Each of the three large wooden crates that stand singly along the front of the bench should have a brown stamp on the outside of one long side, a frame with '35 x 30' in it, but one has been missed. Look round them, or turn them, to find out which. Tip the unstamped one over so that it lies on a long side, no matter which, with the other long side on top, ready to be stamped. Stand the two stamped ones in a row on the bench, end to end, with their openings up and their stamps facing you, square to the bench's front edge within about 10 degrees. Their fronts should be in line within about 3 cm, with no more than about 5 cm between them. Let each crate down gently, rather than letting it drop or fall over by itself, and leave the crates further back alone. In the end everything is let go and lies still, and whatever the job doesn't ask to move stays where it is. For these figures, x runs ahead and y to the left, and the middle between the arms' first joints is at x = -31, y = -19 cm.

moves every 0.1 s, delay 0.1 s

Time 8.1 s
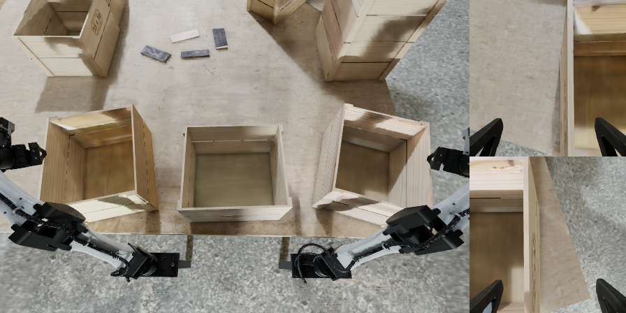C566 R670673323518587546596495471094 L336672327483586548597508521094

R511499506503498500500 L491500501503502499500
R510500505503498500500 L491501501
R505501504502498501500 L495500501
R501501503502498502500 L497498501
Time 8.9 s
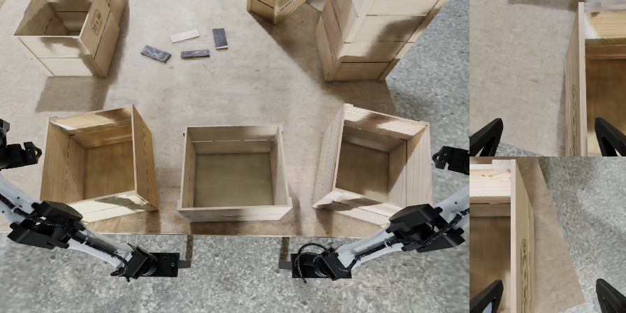C566 R675672324521585548595494470094 L332672328481585550597509521094

R497502501 L502501499
R496502500 L502501499
R497502500 L502501499
R498502499 L502501499
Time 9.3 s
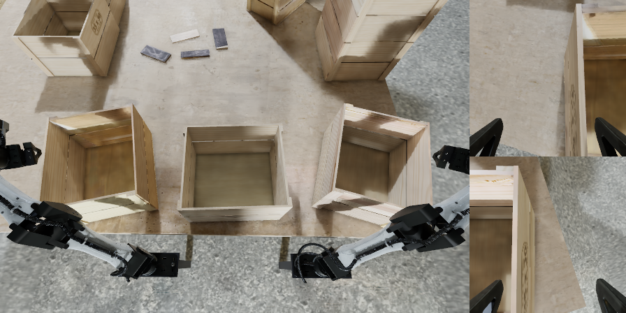C566 R675672324519585550596495471094 L332672328483584551598508520094

R499502499
hold
hold
hold
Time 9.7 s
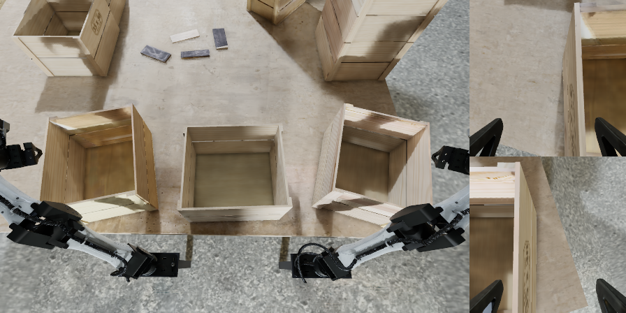C566 R674673324518585549596496472094 L333672328484585551598507520094

hold
R488501502497500502500 L512503502498499497500
R476504505495499504500 L523505504495499495500
R466506506493500506500 L535507506493499493500
R459507507491500507500 L542507506492499492500
R468516501492502505500 L533515502493498494500
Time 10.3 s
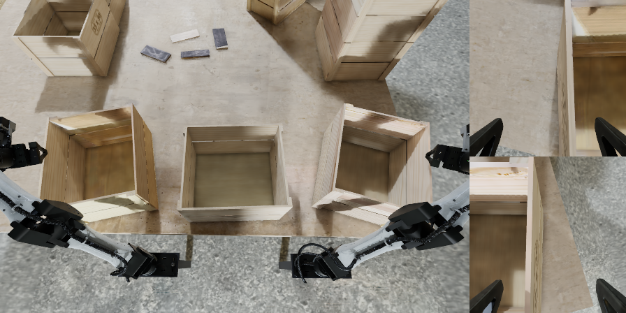C566 R669675327512587547597500475094 L337675329489587548598502518094

R481518494495504502500 L519516496496496498500
R493513491497505498500 L508509494499496502500
R505502497501505492460 L495501498502496507460
R511496499504504490460 L490497502504496509460
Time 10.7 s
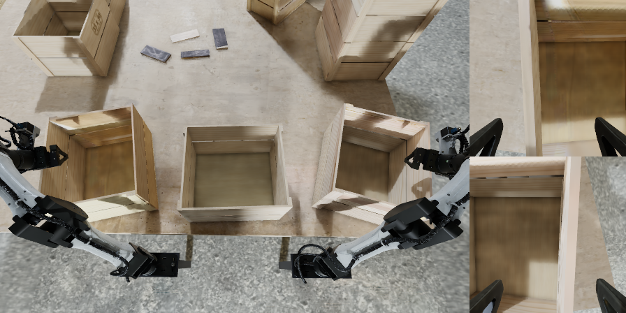C566 R660686326501592539597509476084 L346685329500591541598493516084

R511495498504504490460 L489497501504496509460
R510494499503503491475 L490496500503496509475
R510492498503503491486 L489493500503496509485
R509492498503503491500 L490491499503496509500
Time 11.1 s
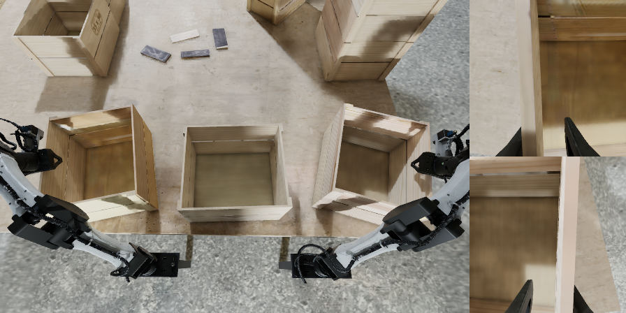C566 R661690327503592539597508476032 L346690330499591541598493517032

R507494497502503492500 L490491498503496508500
R507492497502503492500 L491491498503496508500
R507491497503503492500 L491491498503496508500
R506491496502503493500 L492490498503497507500
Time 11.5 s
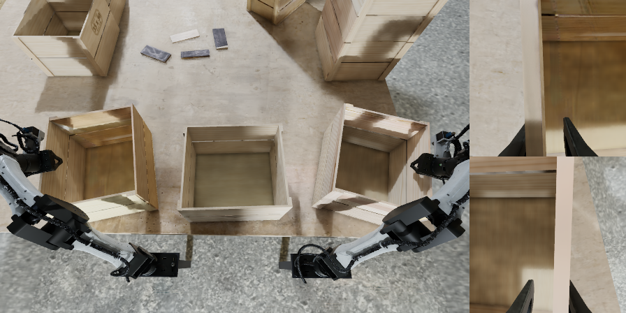C566 R662692327504591540597506475031 L345692330498591542598495517030

R504490496502503494500 L493490498502497507500
R503490496501503494500 L493490497502497506500
R503490496501503494500 L494491498502497506500
R503490496501502494500 L495491498501497506500
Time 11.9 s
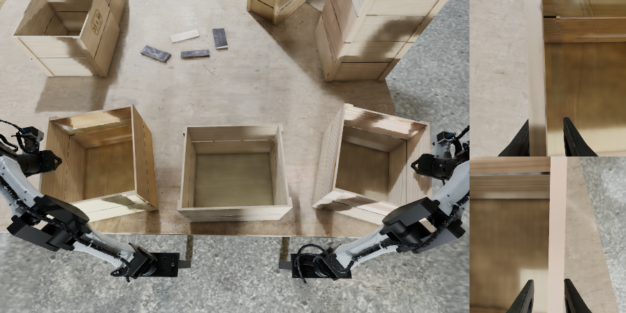C566 R663692327505591541597506475031 L344692330497590543598495517030

R503490496501502495500 L495491498501497505500
R503491496500502495500 L495491498501497505500
R503491498500502496500 L496491498501498504500
R502493499501502497500 L498492499501498503500
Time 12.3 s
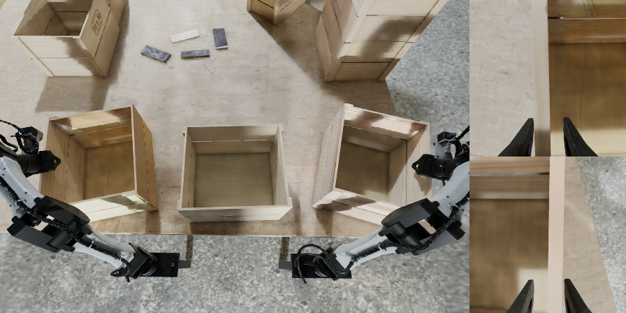C566 R663691326508591541597503474031 L343691329493590543598498518030

R502496500 L499495500
hold
hold
L501502501
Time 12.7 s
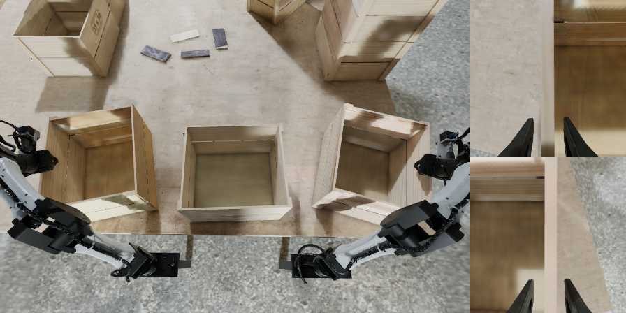C566 R664690326511590542596501473031 L343689329490589544598501520030

L501502501
L501502501
L501502501
L501502501
L501502500
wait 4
